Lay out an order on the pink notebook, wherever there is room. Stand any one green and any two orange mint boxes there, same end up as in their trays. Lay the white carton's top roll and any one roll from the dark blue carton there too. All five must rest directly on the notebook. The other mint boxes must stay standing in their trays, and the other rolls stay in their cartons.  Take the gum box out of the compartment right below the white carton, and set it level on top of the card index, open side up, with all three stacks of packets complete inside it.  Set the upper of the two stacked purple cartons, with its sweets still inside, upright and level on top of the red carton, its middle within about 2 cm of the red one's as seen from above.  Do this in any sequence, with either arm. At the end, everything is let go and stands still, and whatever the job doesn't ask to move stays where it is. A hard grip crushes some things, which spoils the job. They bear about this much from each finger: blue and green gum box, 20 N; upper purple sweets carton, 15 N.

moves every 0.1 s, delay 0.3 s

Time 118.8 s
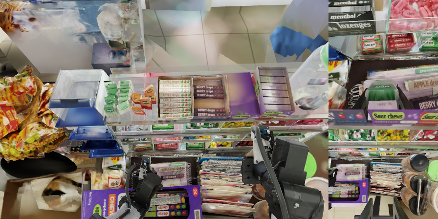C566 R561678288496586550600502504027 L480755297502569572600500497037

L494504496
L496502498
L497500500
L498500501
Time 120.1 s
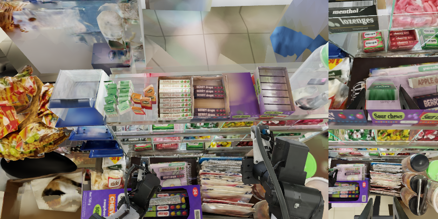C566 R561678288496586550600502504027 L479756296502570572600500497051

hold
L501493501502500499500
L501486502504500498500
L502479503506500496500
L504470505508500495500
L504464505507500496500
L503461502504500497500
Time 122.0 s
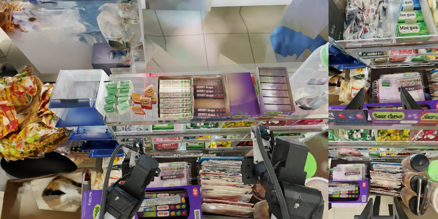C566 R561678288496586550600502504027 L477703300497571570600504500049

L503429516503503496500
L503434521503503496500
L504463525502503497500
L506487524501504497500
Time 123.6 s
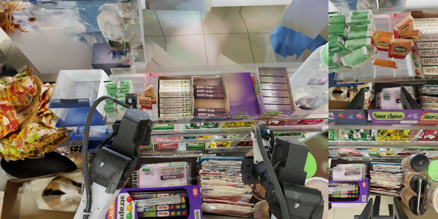C566 R561678288496586550600502504027 L476673319498570572600503500049

L505499499499503498500
L505499499499503498500
L505499499499503498500
L504499499
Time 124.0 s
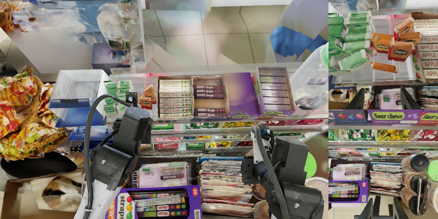C566 R561678288496586550600502504027 L476673320498569572600503500049

L503498499
L502498499
L501497500
L500497500
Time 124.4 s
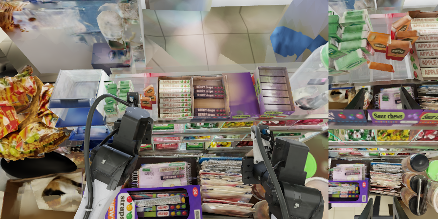C566 R561678288496586550600502504027 L477674320500570571600501498049

L500497500
L500498500
L500498500
hold
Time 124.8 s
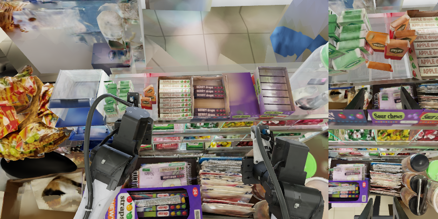C566 R561678288496586550600502504027 L477674320501570571600501498049

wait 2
L499500506
L498500511
L498501512
L499503511
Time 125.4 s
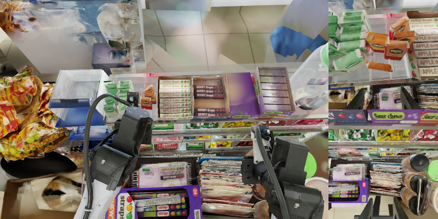C566 R561678288496586550600502504027 L477673320501570571600501498049

L500501509
L500500509
L500501509
L500502509
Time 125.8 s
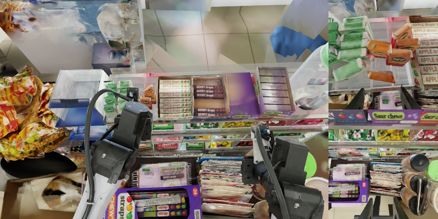C566 R561678288496586550600502504027 L477673324500570572600501499049

L500502509
L500502506
L500501503
hold
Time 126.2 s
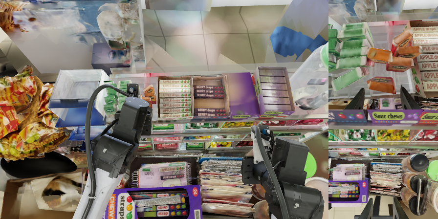C566 R561678288496586550600502504027 L477673327500570572600501499049

hold
hold
L500502501
L500502501
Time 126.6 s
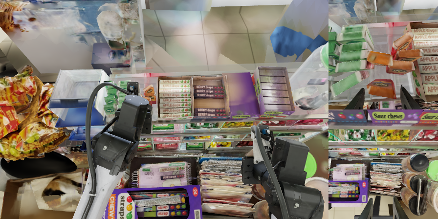C566 R561678288496586550600502504027 L477673328500570572600501498049

hold
hold
hold
hold
L500500500501499500495
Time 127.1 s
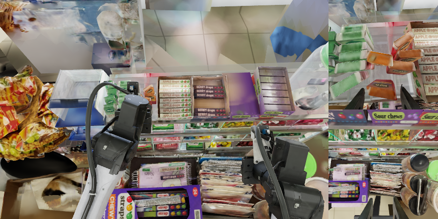C566 R561678288496586550600502504027 L477673328500570571600501498049

L500500500501499500495
L500501500500500500494
L501501499500500500494
L501501500500500500494
L500501499500500500494
L501501499500500500494
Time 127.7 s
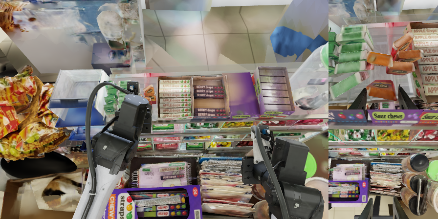C566 R561678288496586550600502504027 L477673328501570572600501498042

L500502499500500500494
L500502499500500500494
L500502498499500500495
L500502497499500500495
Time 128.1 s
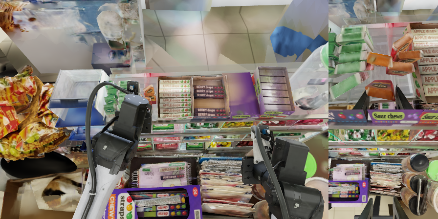C566 R561678288496586550600502504027 L477673329501569572600501498035

L499495496499500500507
L499489495
L499477493
L501465497
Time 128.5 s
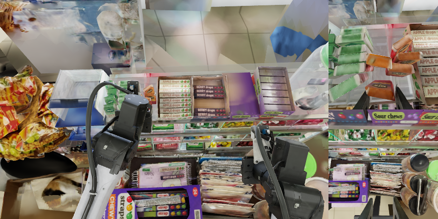C566 R561678288496586550600502504027 L477673329501569572600501498035

L503461502504500499500
L503464504504500498500
L502478505503499499500
L503487506504499499500
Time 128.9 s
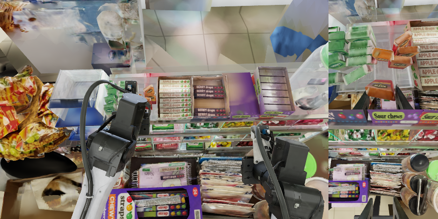C566 R561678288496586550600502504027 L475666325500572570600502498035

L502494505
L502495504
L502495504
L502495504
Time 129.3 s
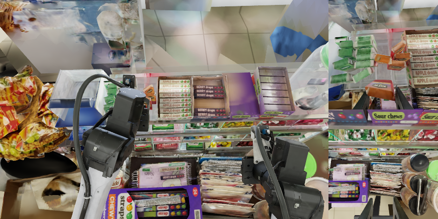C566 R561678288496586550600502504027 L476662325500571570600502498035

L502495504
L501496503
L500497502
L500498501
hold
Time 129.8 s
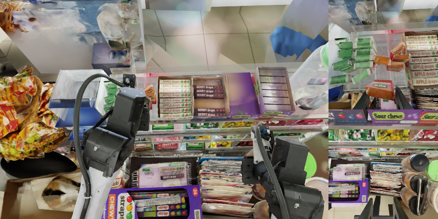C566 R561678288496586550600502504027 L476661326500570571600501499035

hold
hold
hold
L500498488
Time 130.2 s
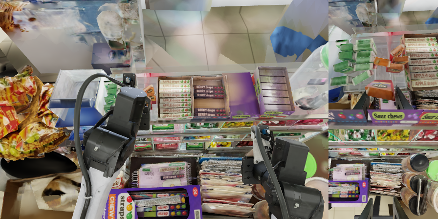C566 R561678288496586550600502504027 L476661326500570572600501499035

L500496476
L500496462
L498490452
L497486447503499498500
L495489463502499498500
L497506471501497499500
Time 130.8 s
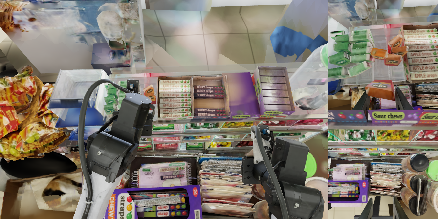C566 R561678288496586550600502504027 L478662318500572570600503498035

L499526474499496500500
L502536470499496500500
L497523475500496500500
L495522479501495500500
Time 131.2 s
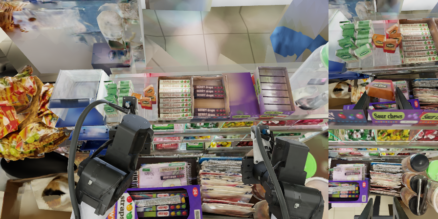C566 R561678288496586550600502504027 L479663308500570571600501498035

L496527484502494499500
L498539483500494500500
L497531486499495500500
L496530486500495500500
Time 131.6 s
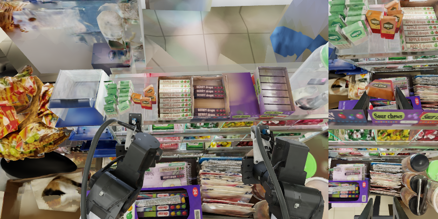C566 R561678288496586550600502504027 L480673303499569572600501501035

L497531485501495499500
L498538482500494500500
L496529486500495500500
L496530487501495500500
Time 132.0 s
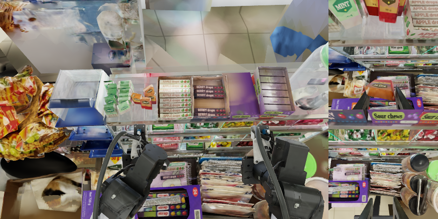C566 R561678288496586550600502504027 L482685300496570571600501505035

L497532486502494500500
L498539483500494500500
L495531487500495500500
L494531488500494500500
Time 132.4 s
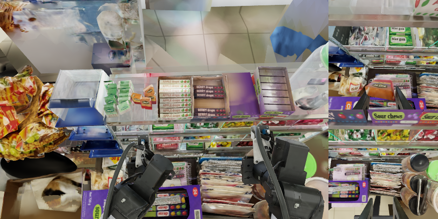C566 R561678288496586550600502504027 L483694297494570571600501508035

L496533487501494500500
L498540484501494500500
L496532487500495501500
L494534489500495501500
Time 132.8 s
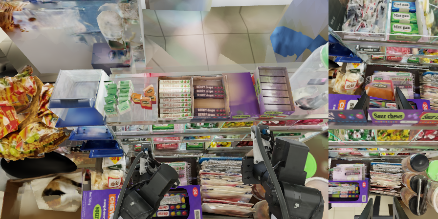C566 R561678288496586550600502504027 L485706294491570571599501511035

L495539491500495501500
L495548489498496503500
L493552490497496504500
L492551492498497503500
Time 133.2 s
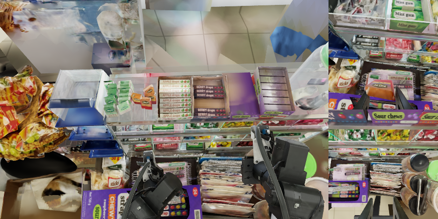C566 R561678288496586550600502504027 L487717291491569572599498515035

L491545492498497503500
L490544492498498504500
L491544494498499504500
L489535493497499504500
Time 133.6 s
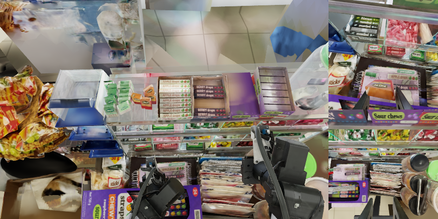C566 R561678288496586550600502504027 L487731290489569571598498518035

L488533493497499505500
L490529495498499503500
L489531494498499504500
L487529493497499504500
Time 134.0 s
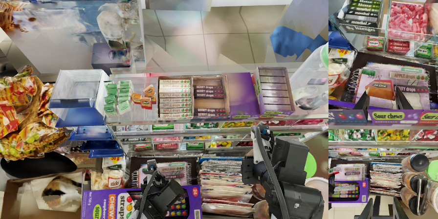C566 R561678288496586550600502504027 L488741290488569572598498518035

L488524494497499504500
L488521494498499504500
L488518494498499503500
L487517494498499504500
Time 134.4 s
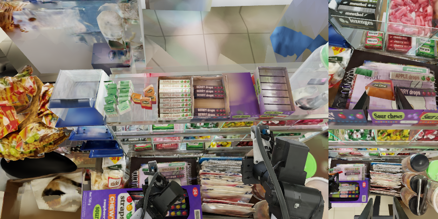C566 R561678288496586550600502504027 L488749290488569572598498518035

L487516494498499504500
L488516494497500504500
L487516494497500504500
L488513494498500504500
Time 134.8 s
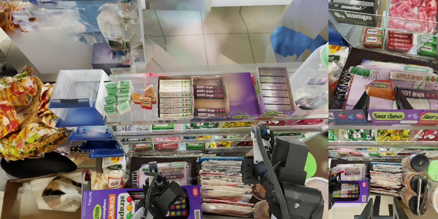C566 R561678288496586550600502504027 L488752291489569572598498518035

L488511493497500504500
L488509493497500504500
L488507493497500504500
L488507493497500503500
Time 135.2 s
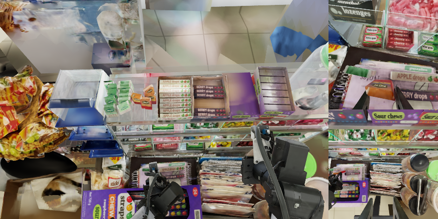C566 R561678288496586550600502504027 L488755291488569572598498518035

L488507493498500504500
L490505495498500503500
L494502498
L495502498
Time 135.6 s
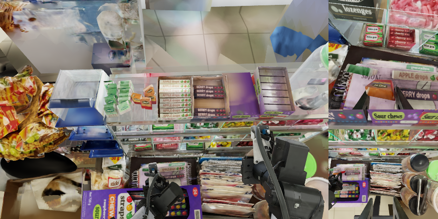C566 R561678288496586550600502504027 L487756289487569571598500518035

L496502498
L497501498
L498501498
L498501498
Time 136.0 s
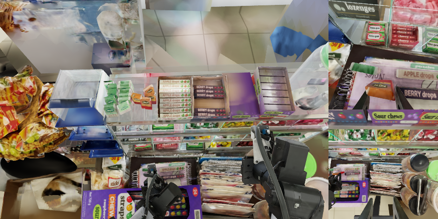C566 R561678288496586550600502504027 L486756289487569571598501518035

L498501498
L499501498
hold
hold
hold
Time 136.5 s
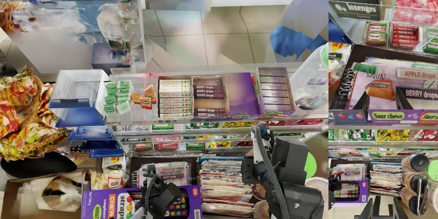C566 R561678288496586550600502504027 L485756289486569571598501518035

L501500500500500500523
L501500500500500500523
L503498502501500498512
L505497504
L505497504
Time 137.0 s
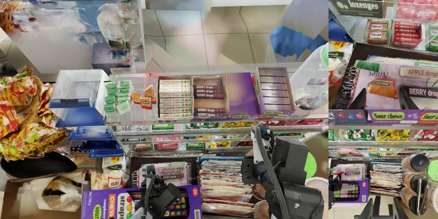C566 R561678288496586550600502504027 L484757288485570569598503518056

L505497504
L505491504503500497500
L505485505504500496500
L506478506506500494500
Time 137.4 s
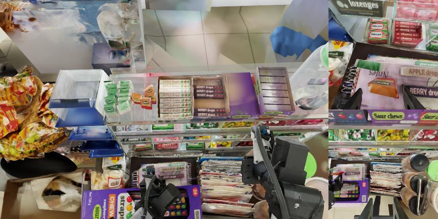C566 R561678288496586550600502504027 L484757288485570570598503518056

L506472506507500493500
L504468503505500495500
L502466500503500497500
L502453499502500498500
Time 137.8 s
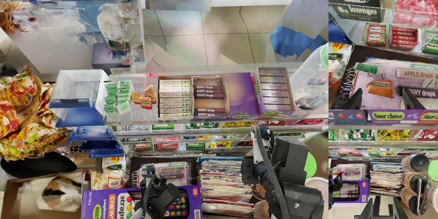C566 R561678288496586550600502504027 L486752290489568573598497518056

L507438502503500496500
L509425513506503495495
L509422520507506496495
L505425525505510500494
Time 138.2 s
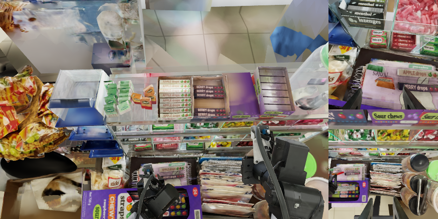C566 R561678288496586550600502504027 L483741287487569571598500518056

L502428528504513503500
L501427527503514504500
L502426524502514504500
L502423520503512503500
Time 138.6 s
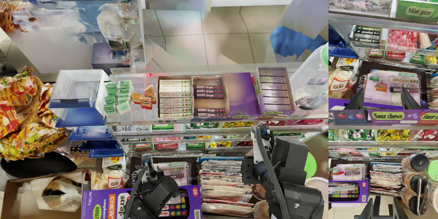C566 R561678288496586550600502504027 L484719294492566574599497514049

L502422517503510501500
L502424513503508500500
L502426513502506500500
L502432516501504500500
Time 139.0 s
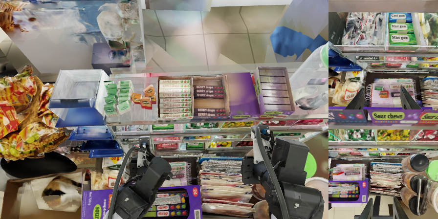C566 R561678288496586550600502504027 L483695301496566575600501504049

L502436519501503500500
L502459530502503500500
L503481538502503499500
L503499531499503501500
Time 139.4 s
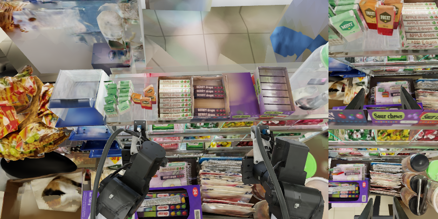C566 R561678288496586550600502504027 L482672306498566575600501502049

L505507527499503501500
L505505524501503500500
L504503523501503499500
L503505520
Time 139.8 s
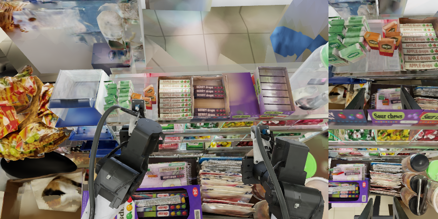C566 R561678288496586550600502504027 L482669316498566576600502502049

L504502514
L505500512
L505498511
L504499513
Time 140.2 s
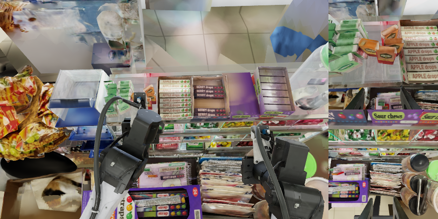C566 R561678288496586550600502504027 L482672321498566575600501501049

L503500513
L503500513
L503499512
L504498510
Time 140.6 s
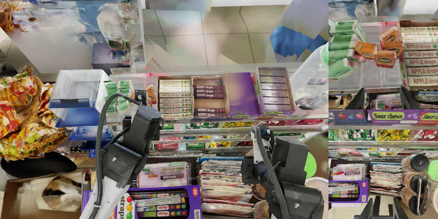C566 R561678288496586550600502504027 L482673324499566575600501500049

L504497508
L504496506
L503495505
L503495505
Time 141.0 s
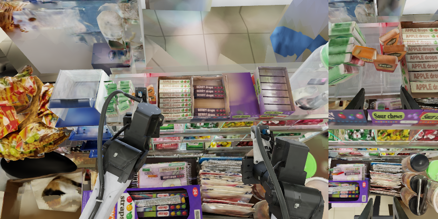C566 R561678288496586550600502504027 L482674326499566575600501500049

L503496505
L503497504
L502499502
hold
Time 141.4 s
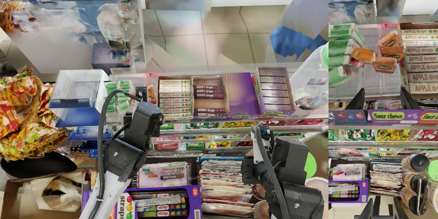C566 R561678288496586550600502504027 L483673327500565576600501500049

hold
hold
L500500507
L499501512
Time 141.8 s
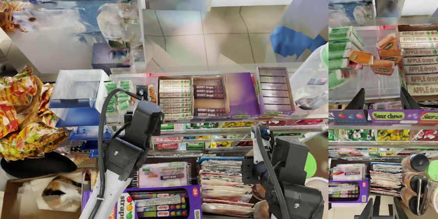C566 R561678288496586550600502503027 L483673327500565576600501499049

L499503511
L500503510
L501500508
L500499508
L500501508
